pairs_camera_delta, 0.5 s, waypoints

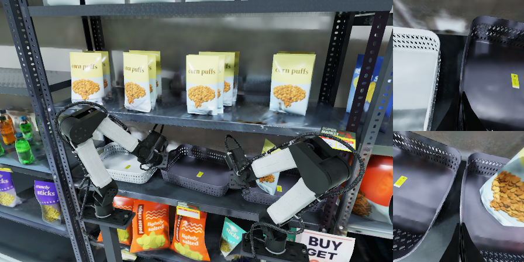R 189 211 994, 16 29 94, 99 -7 -14, 4. L -157 157 1142, 23 33 91, 97 3 -26, 6. Camera 675, 0 -91 -40

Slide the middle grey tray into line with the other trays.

R: position x=+5 y=+0 z=-4 rotation rx=+0.6 ry=+1.3 rz=-1.2 grip=+26 | L: position x=-16 y=+4 z=-29 rotation rx=+0.2 ry=-7.8 rz=+0.4 grip=-6
